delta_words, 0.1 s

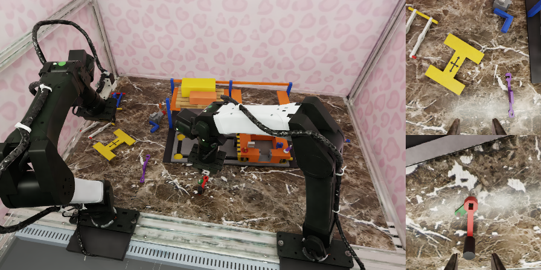R 13 663 446, -4 100 4, 95 5 -31, 30. L -292 538 558, 7 92 38, 99 -1 -15, 30. Camera 746, 0 74 67, 100 0 0

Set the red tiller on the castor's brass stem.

R left 2 down 7 near 3 tipaway 1 cw 1 tipright 2 open 1 L up 1 away 9 tipaway 2 close 1
